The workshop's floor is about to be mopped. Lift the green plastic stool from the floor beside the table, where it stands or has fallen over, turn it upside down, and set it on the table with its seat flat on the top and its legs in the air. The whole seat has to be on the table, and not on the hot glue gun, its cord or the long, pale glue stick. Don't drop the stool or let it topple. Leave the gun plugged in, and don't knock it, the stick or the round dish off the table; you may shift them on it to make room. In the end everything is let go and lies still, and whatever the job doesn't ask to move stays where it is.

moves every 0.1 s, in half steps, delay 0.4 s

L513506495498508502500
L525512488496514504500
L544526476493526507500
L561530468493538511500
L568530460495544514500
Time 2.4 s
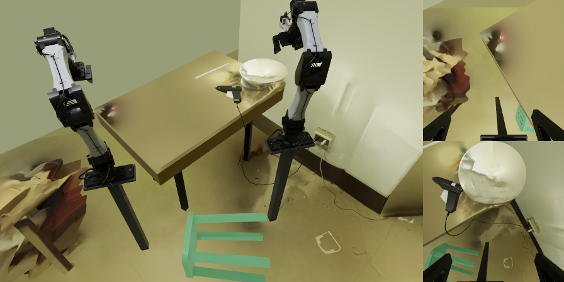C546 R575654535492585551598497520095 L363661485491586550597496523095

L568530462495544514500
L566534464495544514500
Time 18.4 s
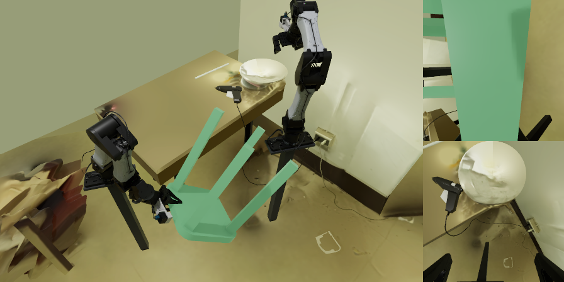C546 R575654535492585551598497520095 L461750392580560499443574464030

L555400511485476448490
L555400511485476448490
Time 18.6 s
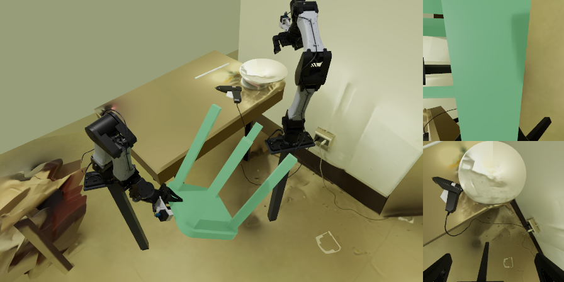C546 R575654535492585551598497520095 L462748393581559499446574461030

L553402511487476449490
L549406509487478451490
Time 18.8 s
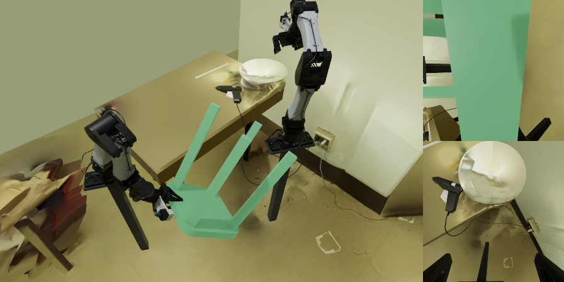C546 R575654535492585551598497520095 L462748393581558500446574460030

L546414506486480455490
L540424502488484461490
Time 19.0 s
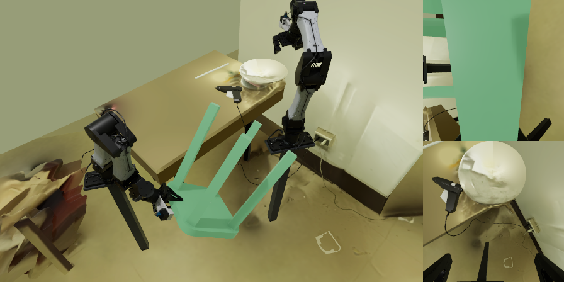C546 R575654535492585551598497520095 L463747393582558500447575460030

L532436499487488467490
L527448494488492475490
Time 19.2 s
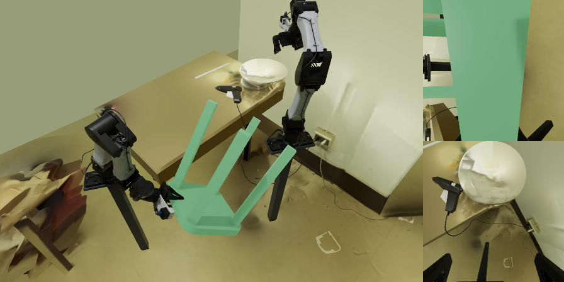C546 R575654535492585551598497520095 L464745394584555502451576458030

L521458490488496479490
L515470487489500485490
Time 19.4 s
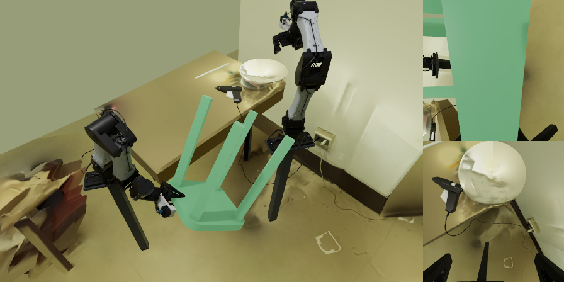C546 R575654535492585551598497520095 L466742395587550504457579457030

L511480487491502489490
L507488489495504493490
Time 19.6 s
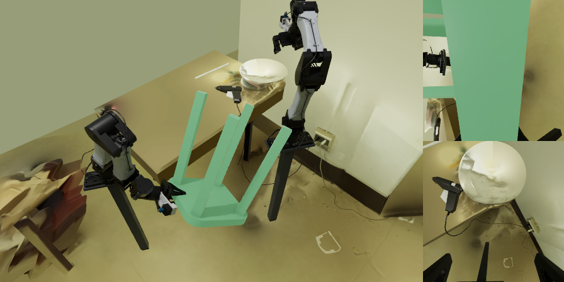C546 R575654535492585551598497520095 L468740396589545507462581455030

L503494490496504498490
L503496490496504498490
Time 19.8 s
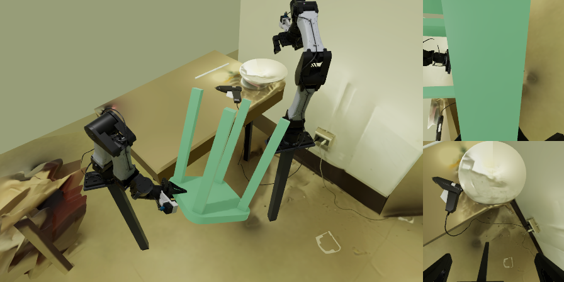C546 R575654535492585551598497520095 L469737396591541508467582453030

L503496490496504498490
L503496490496504498490
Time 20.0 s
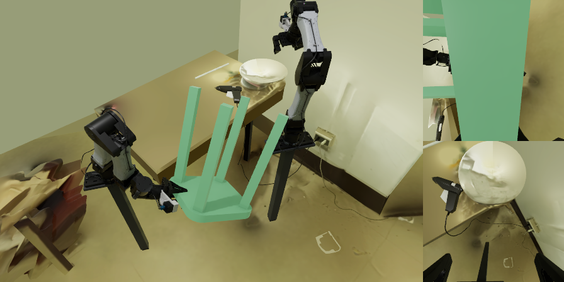C546 R575654535492585551598497520095 L470735396592539508469582452030

L503496490496504498490
L503496490496504498490
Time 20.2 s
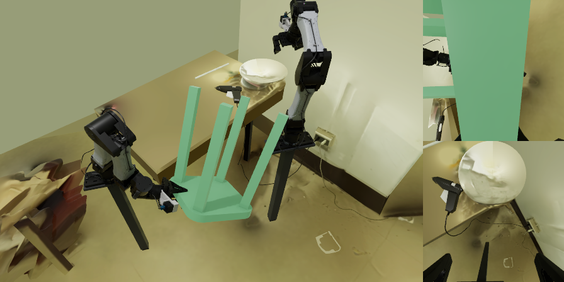C546 R575654535492585551598497520095 L470735395592539508469582452030

L503496492
L503496492
L503496492
L503496492
L503494494
L502494496
L502494498
